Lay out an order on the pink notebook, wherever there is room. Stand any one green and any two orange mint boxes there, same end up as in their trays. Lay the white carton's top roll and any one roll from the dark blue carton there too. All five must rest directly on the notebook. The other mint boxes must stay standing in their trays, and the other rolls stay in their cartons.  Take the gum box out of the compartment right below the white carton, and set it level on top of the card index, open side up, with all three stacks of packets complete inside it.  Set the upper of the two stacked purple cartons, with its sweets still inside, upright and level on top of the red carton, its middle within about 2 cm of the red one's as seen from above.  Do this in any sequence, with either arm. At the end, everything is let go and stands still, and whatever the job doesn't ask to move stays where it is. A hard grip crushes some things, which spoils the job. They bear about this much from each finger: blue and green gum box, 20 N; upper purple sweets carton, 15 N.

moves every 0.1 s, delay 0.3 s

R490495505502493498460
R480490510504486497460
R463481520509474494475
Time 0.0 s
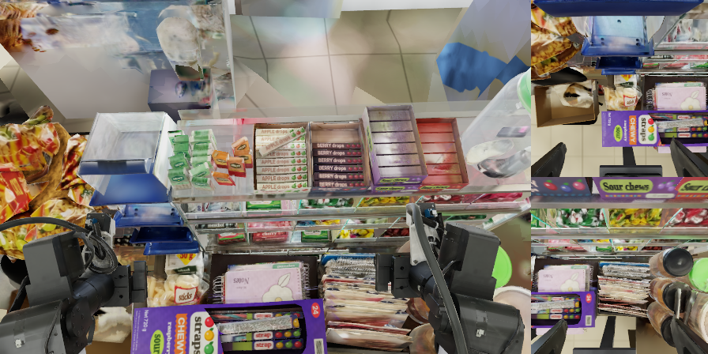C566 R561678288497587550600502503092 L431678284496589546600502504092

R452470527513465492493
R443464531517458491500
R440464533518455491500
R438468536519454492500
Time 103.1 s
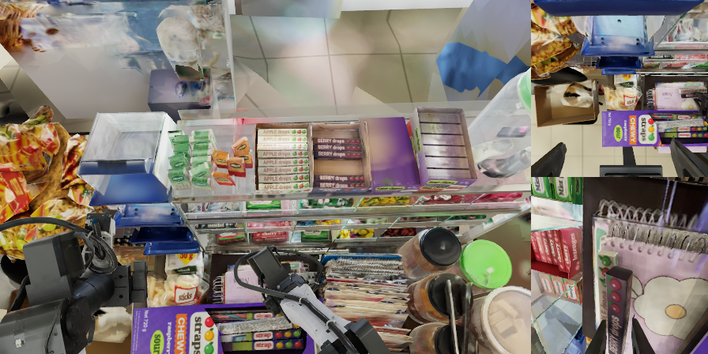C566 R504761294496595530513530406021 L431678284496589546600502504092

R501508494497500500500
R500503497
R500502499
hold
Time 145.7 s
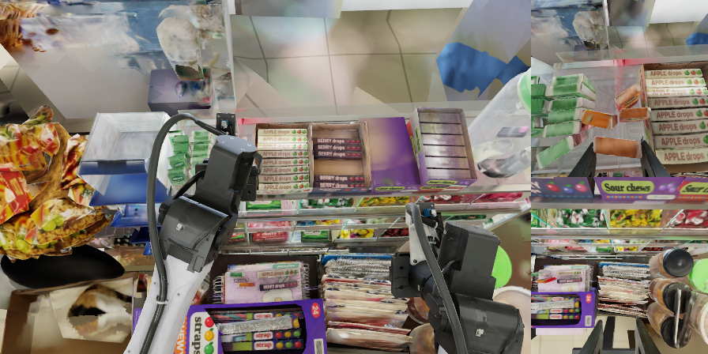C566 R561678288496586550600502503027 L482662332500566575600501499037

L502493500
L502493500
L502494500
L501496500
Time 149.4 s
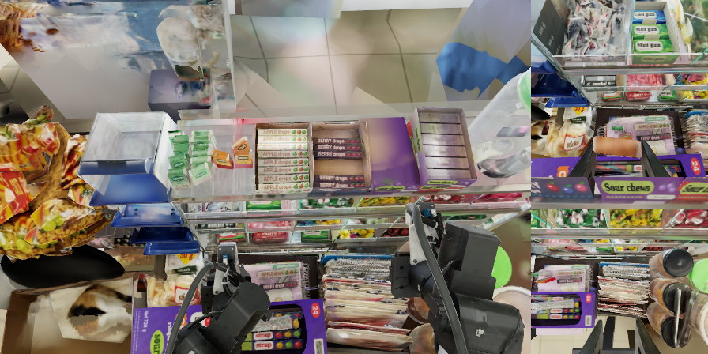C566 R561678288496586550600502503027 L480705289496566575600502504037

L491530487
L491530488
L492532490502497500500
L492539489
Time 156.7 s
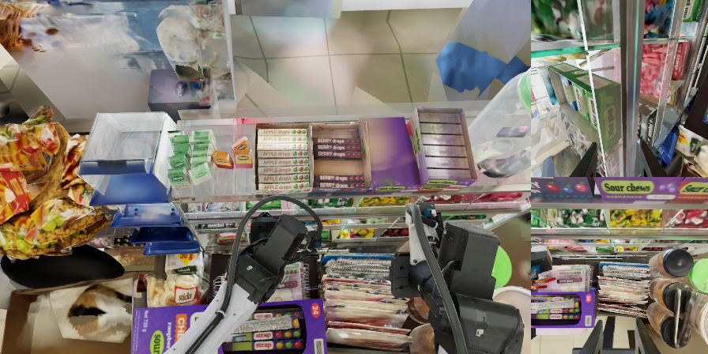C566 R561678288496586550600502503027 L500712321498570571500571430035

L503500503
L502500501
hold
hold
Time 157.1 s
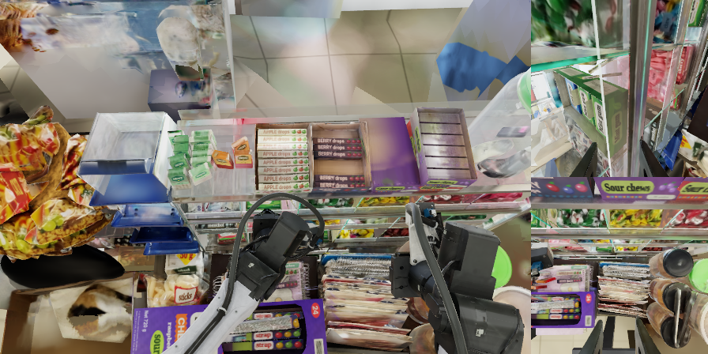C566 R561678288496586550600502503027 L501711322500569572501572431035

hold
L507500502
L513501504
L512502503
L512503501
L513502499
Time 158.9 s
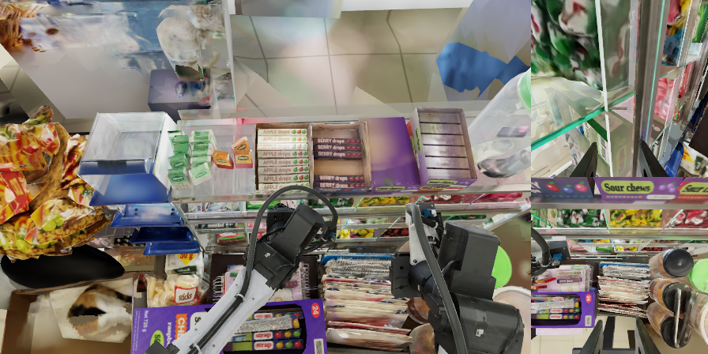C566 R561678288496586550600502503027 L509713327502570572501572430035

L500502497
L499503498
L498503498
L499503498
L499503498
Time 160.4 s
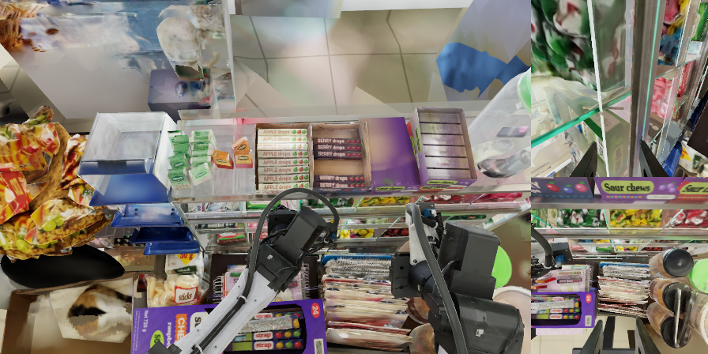C566 R561678288496586550600502503027 L509714326500569572502572431035

L500507500
L500508500
L500510499
L500512498
L500512497
L499511497497501501500
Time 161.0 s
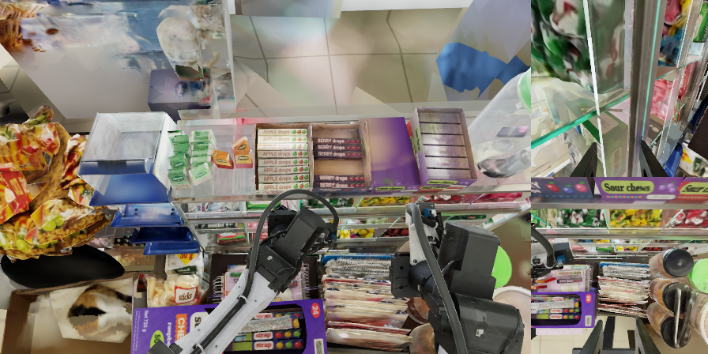C566 R561678288496586550600502503027 L509715326500568573502573432035

L499511497496501500500
L500511496496501500500
L499511497496501500500
L499511497497500501500
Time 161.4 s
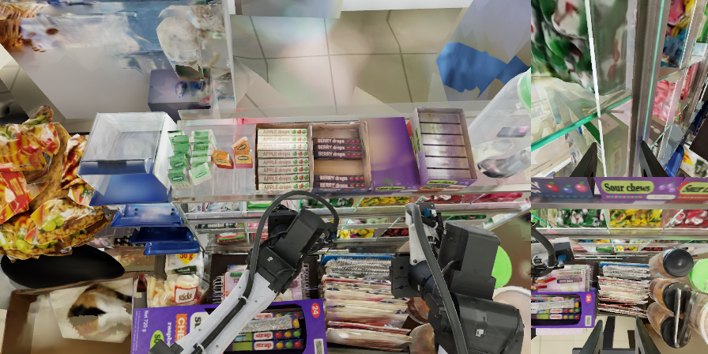C566 R561678288496586550600502503027 L509715326500567574503574433035

L499510497497500501500
L499510497497500501500
L499510497497500501500
L499510497497500501500
L499509501497500501500
L499509505
L500509509
L501508511
L501510513
L500510514497502500500
L499510513497502500500
L499510512497502500500
L499510513497502501500
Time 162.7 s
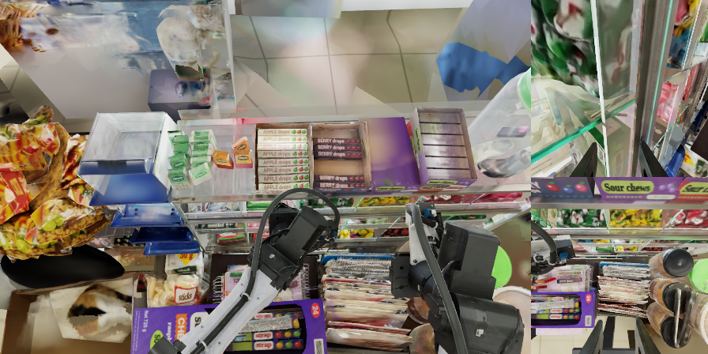C566 R561678288496586550600502503027 L510715329499567574503574433035

L499510513497502501500
L499510512498502500500
L499510512
L498510511
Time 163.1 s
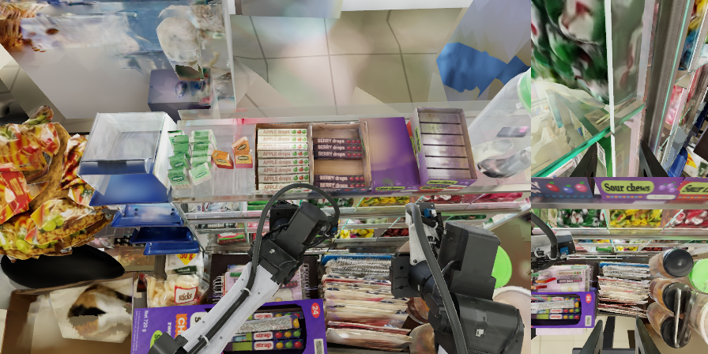C566 R561678288496586550600502503027 L510715330499568573503573432035

L498510511
L499510511
L498510511
L499510511
L498510511
L499504508
L499498505
L499492502
L499487500
L500486501
L500487502
L501487503
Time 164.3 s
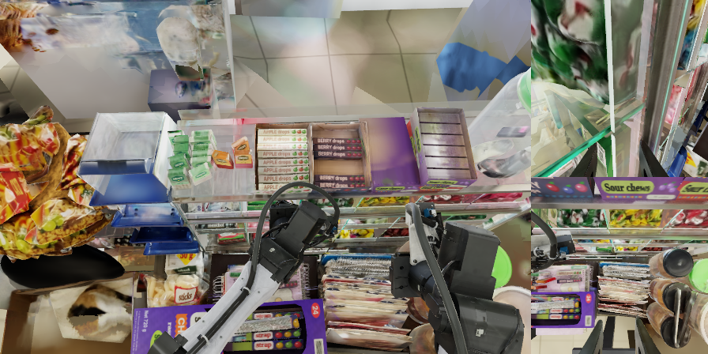C566 R561678288496586550600502503027 L510715330499569573502573431035

L501487503
L501487503
L501487503
L501487504
L501488503
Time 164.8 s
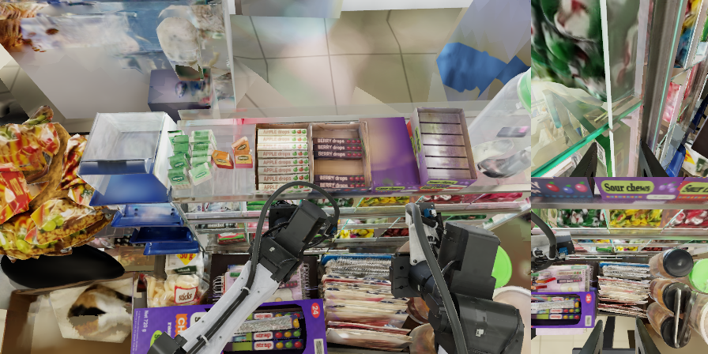C566 R561678288496586550600502503027 L509715329499570572502572430035

L501489503
L501489503
L501489503
L501489503
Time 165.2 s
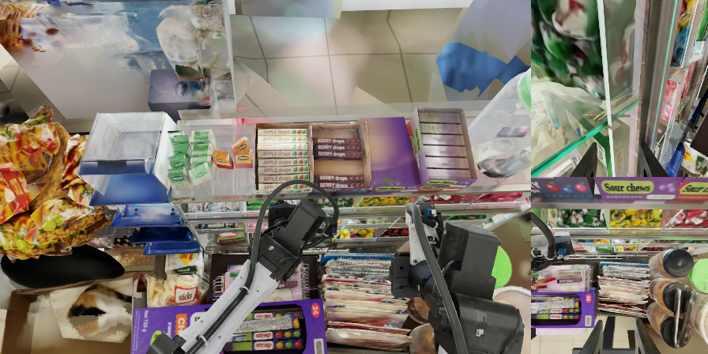C566 R561678288496586550600502503027 L509715329499571570501570429035

L500490503
L500492502
L499493502
L500493501
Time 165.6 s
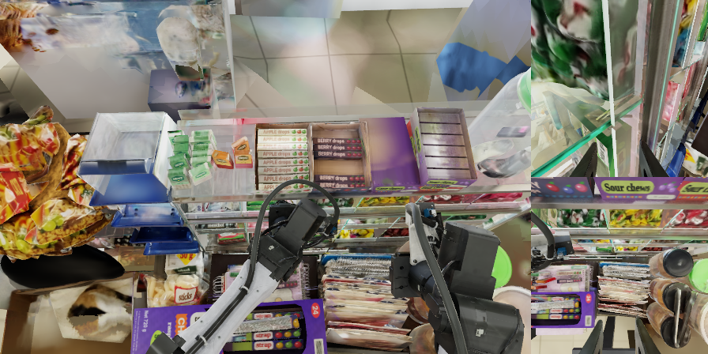C566 R561678288496586550600502503027 L510714329500571571501571429035

L500494501
L500494501
L500495501
L500495500
L500496500
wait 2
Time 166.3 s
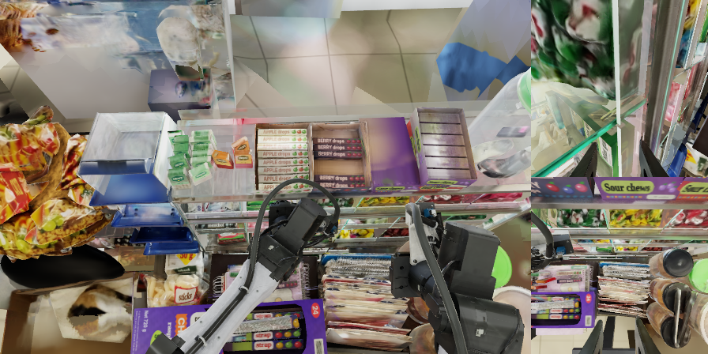C566 R561678288496586550600502503027 L510713329500570571501571430035

hold
hold
L492499496499500501495
L485498492500500501495
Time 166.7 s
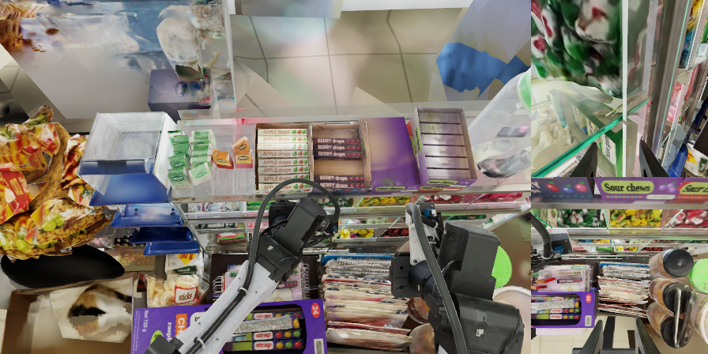C566 R561678288496586550600502503027 L510712329501570572502572430035

L478498488499500501495
L475502486
L482510488497501502500
L487518488496501502500
L488522488496501503500
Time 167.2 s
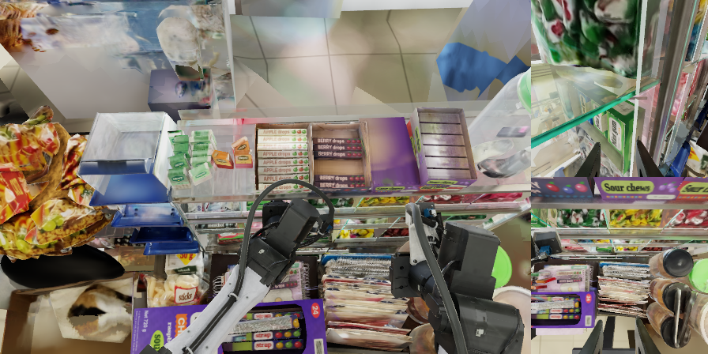C566 R561678288496586550600502503027 L504707328501567574504574433028

L489522488495501503500
L492521491496501502500
L495521493496502502500
L497523494496502502500
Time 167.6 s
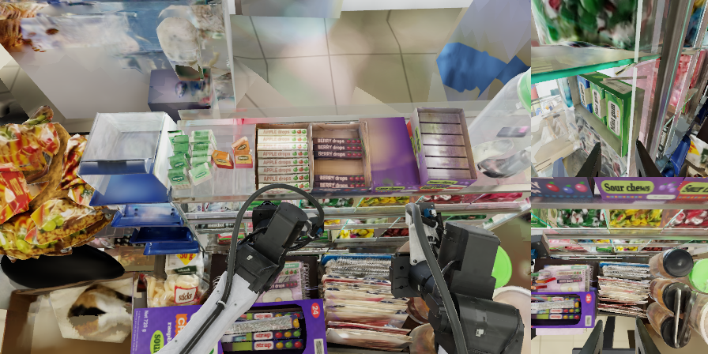C566 R561678288496586550600502503027 L500708326500567574504574433028

L497525494495501502500
L498525494495501502500
L498525493495501502500
L497524493495501503500
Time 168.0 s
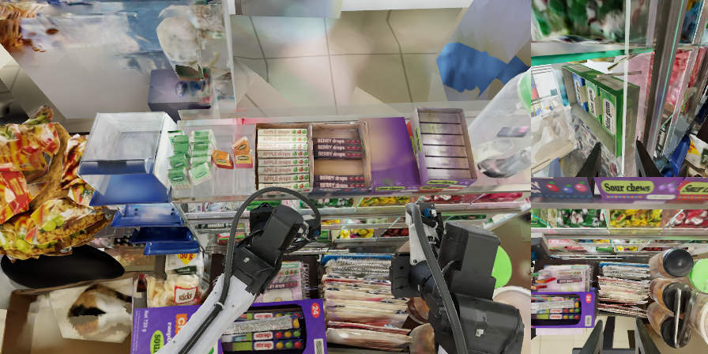C566 R561678288496586550600502503027 L500710326501567575504574433028

L497523493495501503500
L498521494495501503500
L498521494495501503500
L498520494495501503500
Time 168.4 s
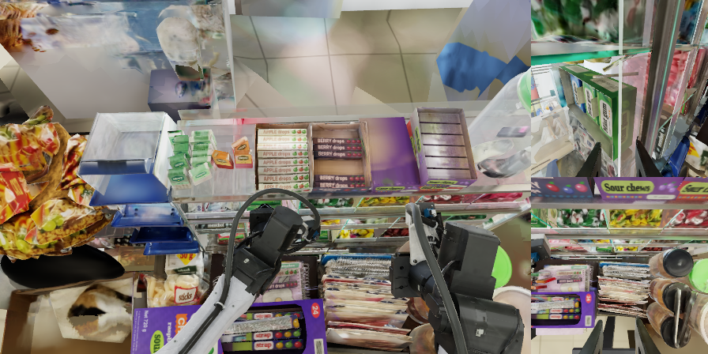C566 R561678288496586550600502503027 L500711326501567575504575434028

L498518495496501502500
L499514497497501501500
L500510498
L500506500
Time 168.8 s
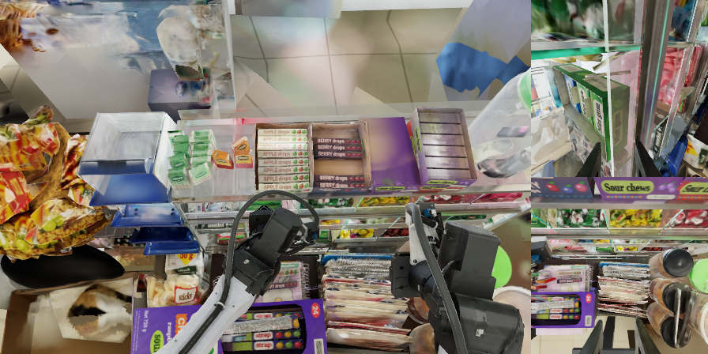C566 R561678288496586550600502503027 L499713325500568573502573432028

L500506500
L500506500
L500505500
L500505499
L500504499
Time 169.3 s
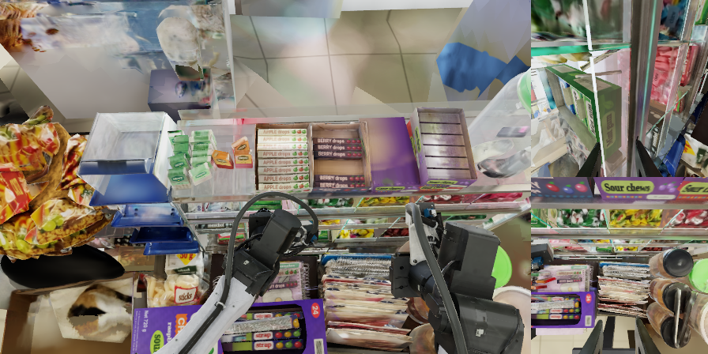C566 R561678288496586550600502503027 L499714325501568573502573432028

L500504499
L500504499
L500504499
L500504499
L500503499
L500503499
L500503499
L500503499
L500503499
L500503499
L500505500
L499507502
L499508504
L499508505
L499507505
L499506506
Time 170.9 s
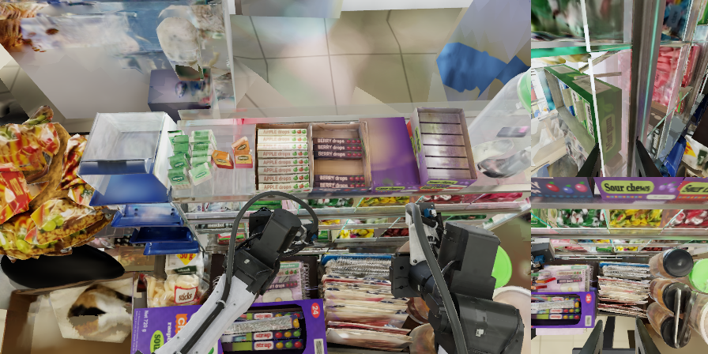C566 R561678288496586550600502503027 L499716326500568573502573432028

L500505507
L500503508
L500502506
L500502506
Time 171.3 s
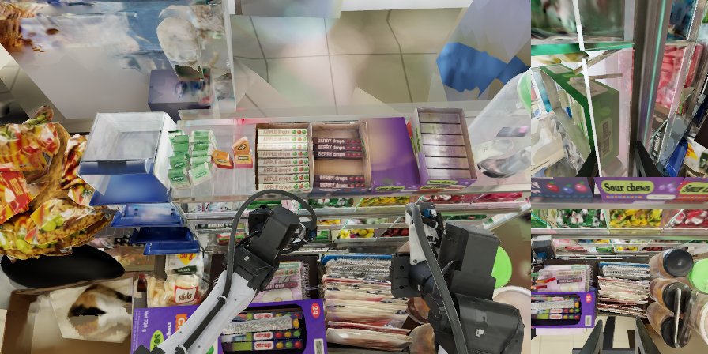C566 R561678288496586550600502503027 L499717328500568573502573432028

L500502505
L500502505
L500502505
L500502505
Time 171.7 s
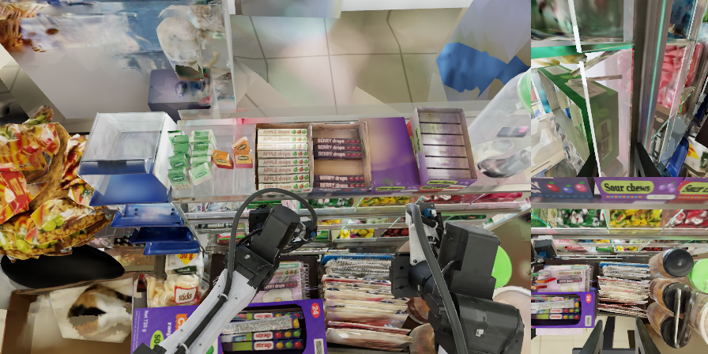C566 R561678288496586550600502503027 L499717328500569573501573431027

L500502505
L500502505
L495470514509496497500
L490438522518492494500
L489435521519492494500
L489432520519493494500
L488431518519493494508
L487430517519493494508
L486428517520493494505
L486427519521493494500
L486426519521494494500
L486426519521494495500
L486429519521494495500
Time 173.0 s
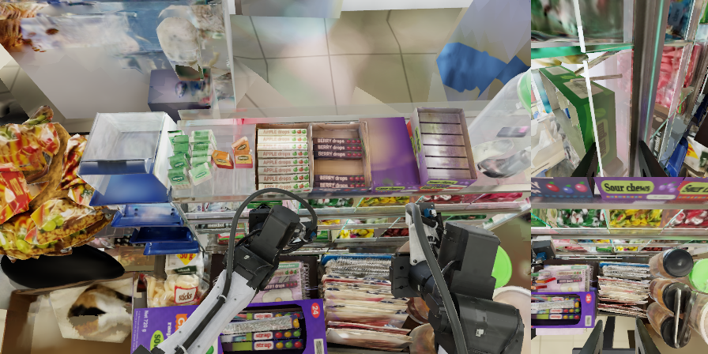C566 R561678288496586550600502503027 L499716327501569573501573431034

L487431519521494495500
L486433519521493495500
L486434519520493495500
L486437519519493495500
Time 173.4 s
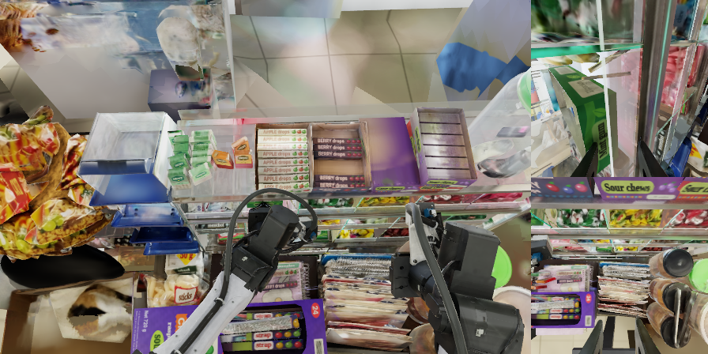C566 R561678288496586550600502503027 L499714327502567574501574433034

L486438518519493495500
L486438518519493495500
L486439518519493495500
L486439518519493495500
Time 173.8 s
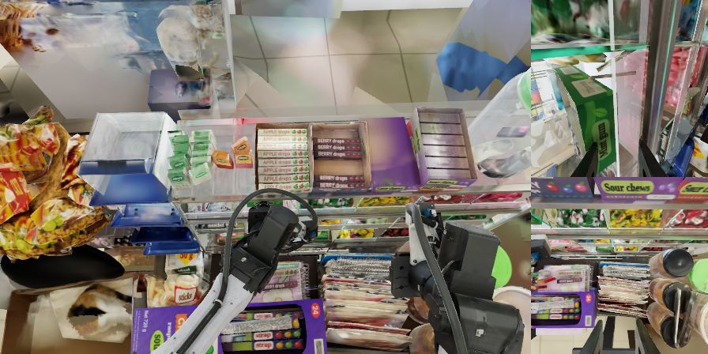C566 R561678288496586550600502503027 L499712328502566575501575434034

L486440518519493495500
L486440518518493495500
L486441518518493495500
L486442518518492495500
L484442517518491495500
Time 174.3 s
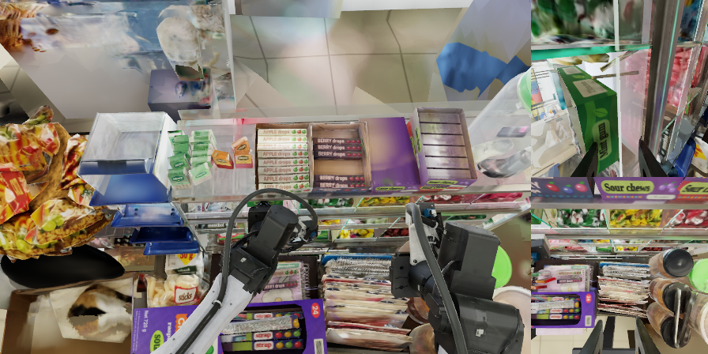C566 R561678288496586550600502503027 L499711328503566575500575434034

L481443516518490495500
L482442516518490495500
L482441516519491495500
L482441517519491495500
L482441517519491496500
L482444516518491496500
L482446516517491497500
L482447516517491497500
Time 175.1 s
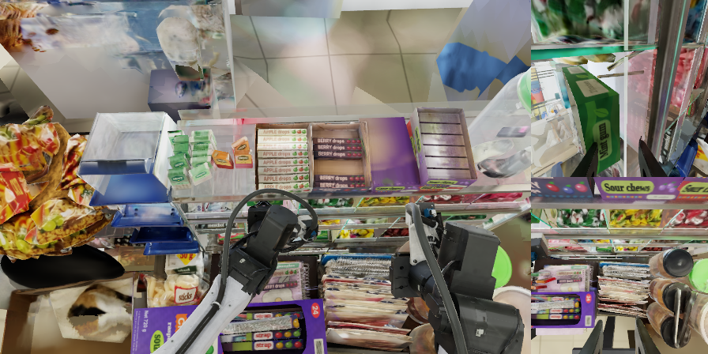C566 R561678288496586550600502503027 L499710328503564576501576435034

L482448516517491497500
L482447516517491497500
L482448515517492497500
L482448515517491497500
L482448515516491497500
L482449515516491497500
L482449515516491497500
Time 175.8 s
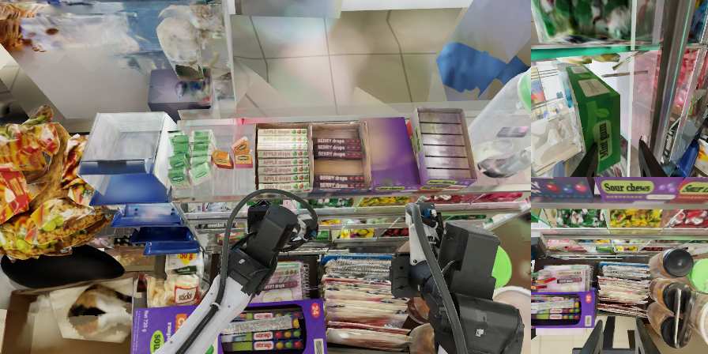C566 R561678288496586550600502503027 L499709328504563577502577437034

L481451514516491497500
L480452513515491498500
L480453513516492498500
L480454513517492498500
L480455512518492498500
L479456512520493498500
L479457512521493498500
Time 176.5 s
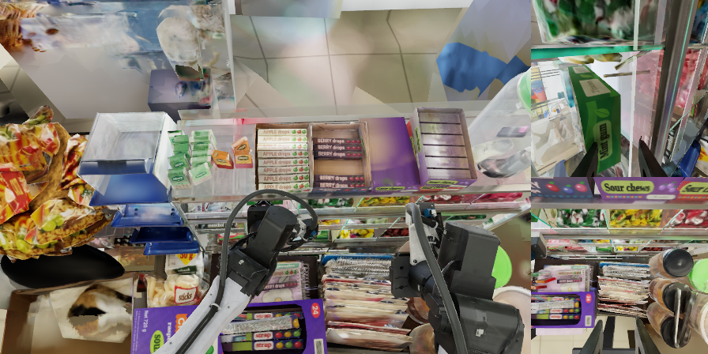C566 R561678288496586550600502503027 L499709328504562578502578438034

L479457512522493499500
L479458512522493499500
L479458512522493499500
L479459512521493499500
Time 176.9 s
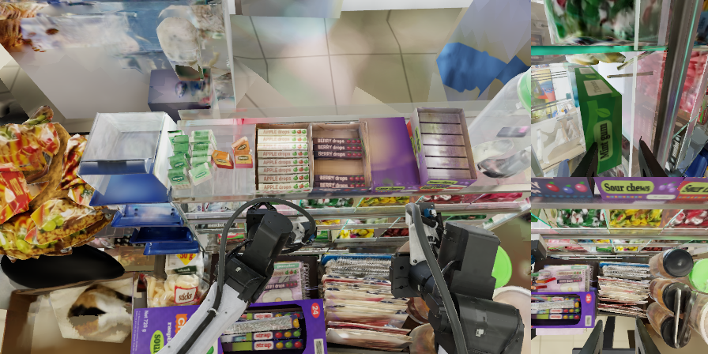C566 R561678288496586550600502503027 L499709328507555583502583445034

L479460513521492500500
L479461513517491499500
L479461514515490499500
L479461514513490498500
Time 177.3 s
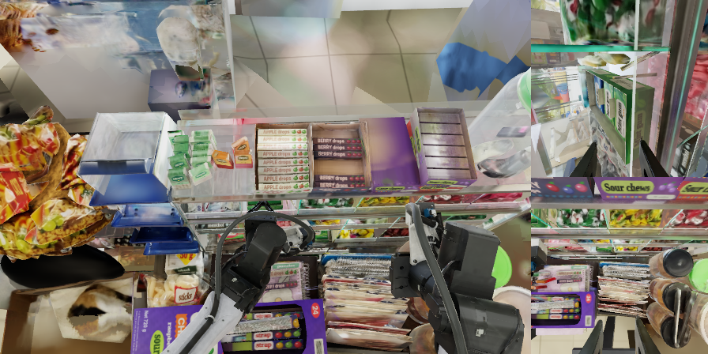C566 R561678288496586550600502503027 L499708328510545589501589454036

L479461514513490498500
L479460514512490498500
L478461514512490497500
L479460514513490497500
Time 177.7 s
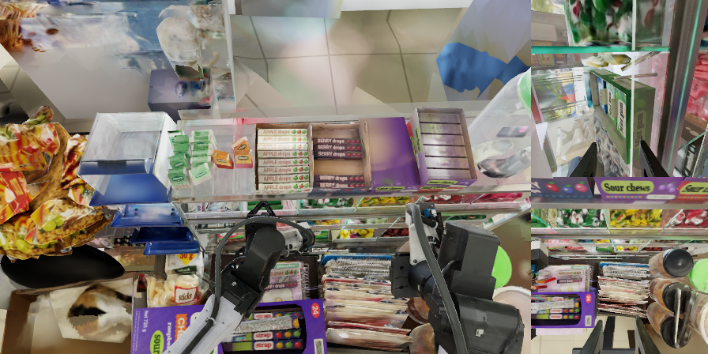C566 R561678288496586550600502503027 L500708328510544589500590456036

L479460514513490497500
L484471511509493498500
L495490504503497499500
L500499500500500500500
L499498501
L499496501
L498485503504499498500
L499480503505499497500
L499480503505499497500
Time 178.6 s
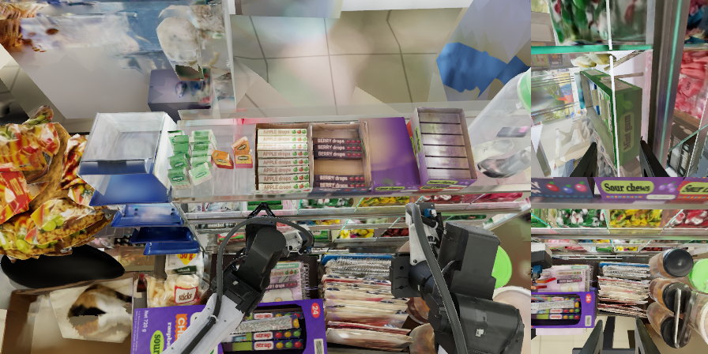C566 R561678288496586550600502503027 L499712327509547588498588453036

L498480503505498497500
L498481503505498497500
L499481503505499497500
L499481503505499497500
L500483502504499498500
L500487501503499498500
L501491502
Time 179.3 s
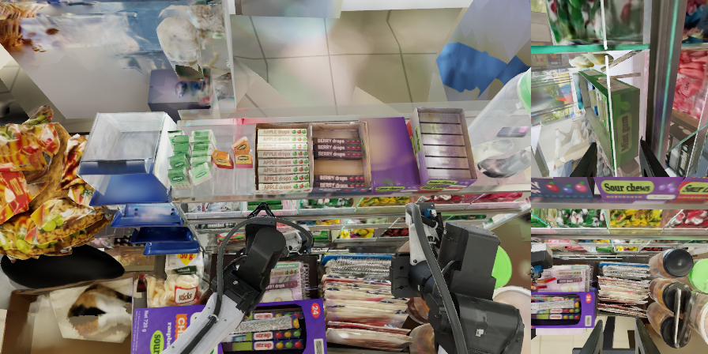C566 R561678288496586550600502503027 L499711328510546588499589454036

L501494502
L501495502
L500496501
L500497501
